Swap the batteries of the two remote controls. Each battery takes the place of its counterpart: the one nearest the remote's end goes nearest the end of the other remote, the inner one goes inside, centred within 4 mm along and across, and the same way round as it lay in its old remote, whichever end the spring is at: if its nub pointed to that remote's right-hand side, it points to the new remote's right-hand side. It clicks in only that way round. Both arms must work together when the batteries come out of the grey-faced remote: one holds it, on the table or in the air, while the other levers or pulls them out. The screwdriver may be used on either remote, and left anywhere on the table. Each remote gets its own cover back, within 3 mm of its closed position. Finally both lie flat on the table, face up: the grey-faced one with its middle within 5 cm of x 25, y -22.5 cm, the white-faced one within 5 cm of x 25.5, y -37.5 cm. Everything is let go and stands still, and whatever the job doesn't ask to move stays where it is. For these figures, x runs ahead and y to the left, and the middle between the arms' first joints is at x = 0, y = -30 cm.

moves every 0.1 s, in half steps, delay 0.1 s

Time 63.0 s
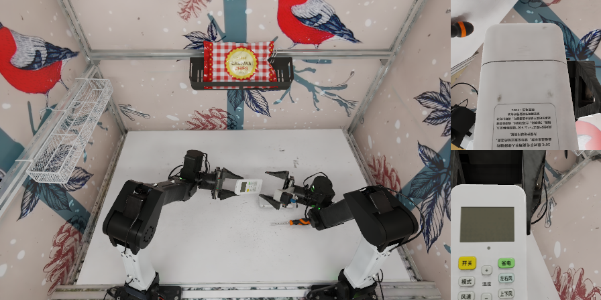C550 R535682360406500535525429566081 L516684359598519496517427567055

R518536488458504498500 L505500493506504501490
R517540489455504498500 L508500488513508500490
R516536488453506499500 L512504486517510502490
R518534488453508499500 L514504482520510502490
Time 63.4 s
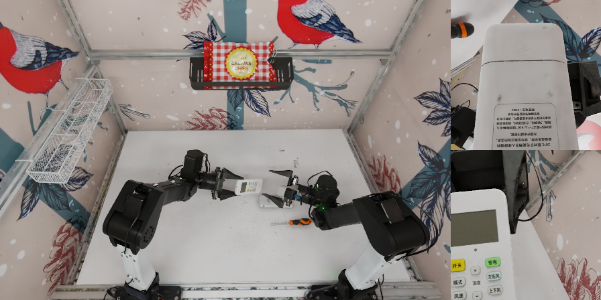C550 R537680360407502537527436572081 L517684358598520495518425563055

R517538489456508499500 L513504484520510502490
R514542492462506497500 L508500491514506502490
R511546494469506496500 L503498498510504503490
R509546493473504496500 L503498500507502502490
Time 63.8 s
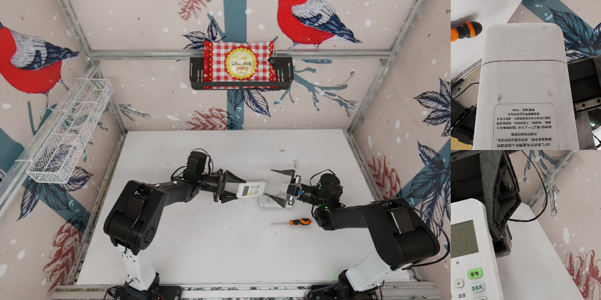C550 R538679359407504537529443577081 L518685356598521492521421558055

R508542494476504496500 L501496502
R508542494478504495500 L502492503
R508540494479504496500 L502492503
R508538494479504496500 L504490505
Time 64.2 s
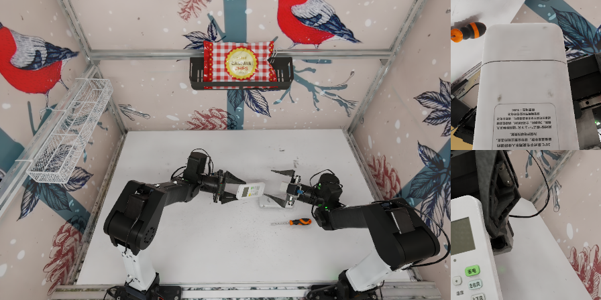C550 R538680359408505538529445578081 L518686355597521492522421557055

R508538494482504496500 L504490505
R508536494482504496500 L504490505
R508536494482504496500 L504490505
R508538494482504496500 L504490505
R508536494482504496500 L504490505
R508538494482504496500 L504490505
R508538494483504495500 L504490505
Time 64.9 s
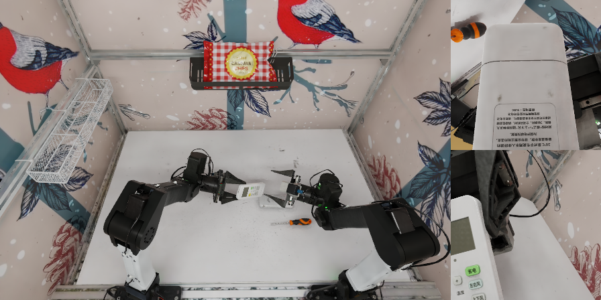C550 R538680359408505538529446579081 L518686355597522492522421557055

R508538494483504495500 L504490505
R508538494483504495500 L502492506
R508536494483504495500 L500494503
R507536492483504495500
